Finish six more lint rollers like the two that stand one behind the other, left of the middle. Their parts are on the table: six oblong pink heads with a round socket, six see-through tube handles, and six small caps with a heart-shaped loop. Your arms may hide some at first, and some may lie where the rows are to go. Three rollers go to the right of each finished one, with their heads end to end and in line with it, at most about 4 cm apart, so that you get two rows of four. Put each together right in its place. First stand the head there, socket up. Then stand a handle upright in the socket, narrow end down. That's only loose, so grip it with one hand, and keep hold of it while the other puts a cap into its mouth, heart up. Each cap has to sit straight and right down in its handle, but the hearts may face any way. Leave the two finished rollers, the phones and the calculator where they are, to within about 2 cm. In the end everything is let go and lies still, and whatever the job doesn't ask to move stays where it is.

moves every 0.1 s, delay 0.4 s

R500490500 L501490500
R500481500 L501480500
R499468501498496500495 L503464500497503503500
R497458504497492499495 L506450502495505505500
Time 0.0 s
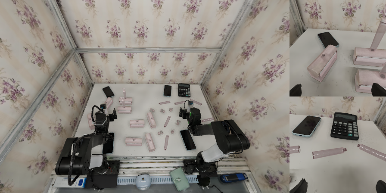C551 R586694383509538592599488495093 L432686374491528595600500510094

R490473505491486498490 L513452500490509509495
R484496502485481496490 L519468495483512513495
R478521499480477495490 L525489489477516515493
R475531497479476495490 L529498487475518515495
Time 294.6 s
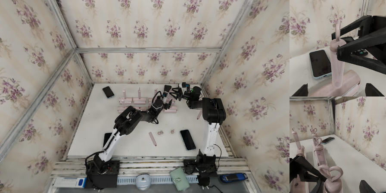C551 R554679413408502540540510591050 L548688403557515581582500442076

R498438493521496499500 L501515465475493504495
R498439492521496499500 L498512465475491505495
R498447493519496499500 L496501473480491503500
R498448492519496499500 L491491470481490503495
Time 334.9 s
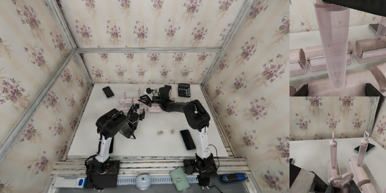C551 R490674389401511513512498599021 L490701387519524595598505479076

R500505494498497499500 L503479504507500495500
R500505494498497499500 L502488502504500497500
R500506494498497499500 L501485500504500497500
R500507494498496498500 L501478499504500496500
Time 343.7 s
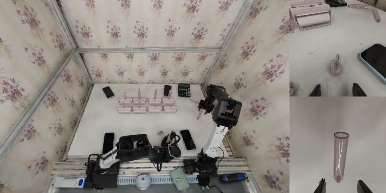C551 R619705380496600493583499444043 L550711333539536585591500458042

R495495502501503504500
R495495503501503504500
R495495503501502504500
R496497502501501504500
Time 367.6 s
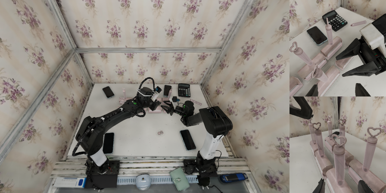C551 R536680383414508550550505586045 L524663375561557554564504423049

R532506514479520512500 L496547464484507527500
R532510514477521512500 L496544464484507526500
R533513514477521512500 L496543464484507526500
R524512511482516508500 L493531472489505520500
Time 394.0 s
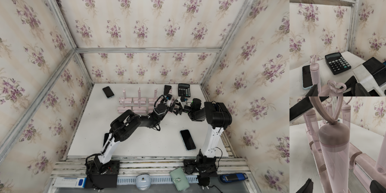C551 R555694391410514542543505590079 L552670387559500581581498441050

R513469493511497500500 L490472493505499494500
R519474489509497500500 L493474496504499494500
R523478486506497500500 L493475497504499495500
R528477482505496500500 L493475497504500495500
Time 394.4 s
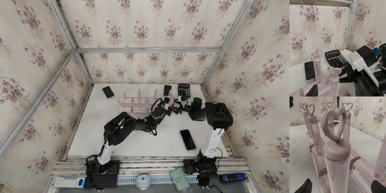C551 R555690391410513542543501590081 L548668379560501580580498440050

R531475479505496501500 L494475496504500495500
R525477480504495501500 L495476497504500495500
R521479480503495501500 L497483498503500496500
R516481481503494501500 L498494499
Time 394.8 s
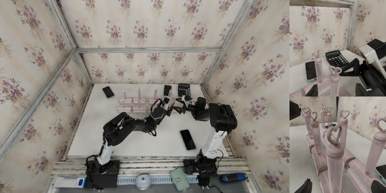C551 R561686389411512544544497590081 L547667378559501581581498441050

R515480484504494501500 L499503500
R515477487505495501500 L500505501
R510478490505495501500 L500503501
R507479489505495502500 L500503501
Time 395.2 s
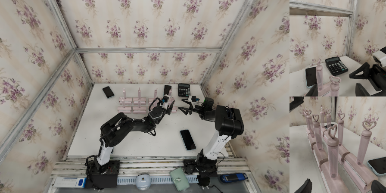C551 R571683385411512545545498589081 L546660378559494581580496441050

R505479490505495502500 L500503501
R506478491505496502500 L500503501
R507476492506496502500 L501502501
R507475492506496502500 L501502501
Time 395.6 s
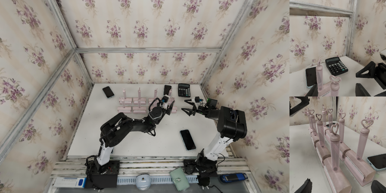C551 R575682383411513544544498590081 L546661377559494581580496441050

R507475491506496503500 L501502501
R504477492506497504500 L501503501
R501481492505497504500 L501502501
R499482494504497504500 L501502501
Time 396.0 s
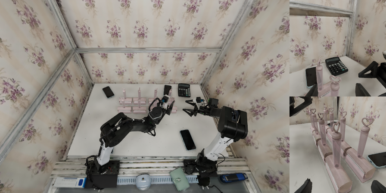C551 R577682381411515543543498590081 L546661377559494581580496441050

R499482495504497505500 L501502501
R500480497505498504500 L501502501
R500480499506498504500 L501502500
R501481499506498504500
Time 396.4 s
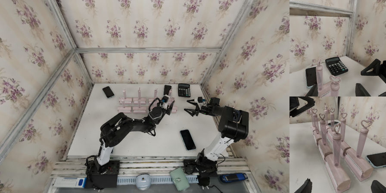C551 R579680380410515542542497591081 L546661377559494581580496441050

R501484500505499503500
R501490500503499502500
R500495500
hold
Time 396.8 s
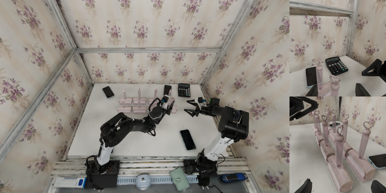C551 R578679379410513541541497591081 L546661377559495581580496441050

R500502500
R500503500
R500503500
R500503500
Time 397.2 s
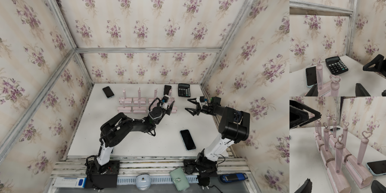C551 R579675379409509540540494592081 L546661377559495581580496441050

R500503500
R500502501
R500502501
R500502501
R500502501
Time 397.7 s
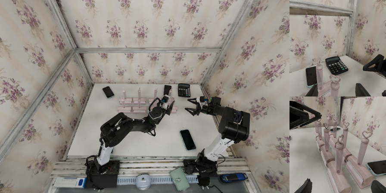C551 R579675379409509540540495592081 L546661377559495581580496441050

R500502501
R500502501
R500502501
R500502501
R500502501
R500502501
R500502500
R500502500
R500502500
R500502500
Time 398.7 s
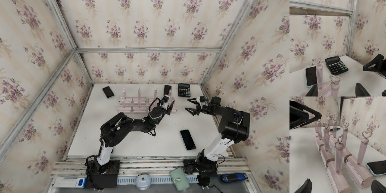C551 R579675379409509540540494592081 L546661378559495581580496441050

done
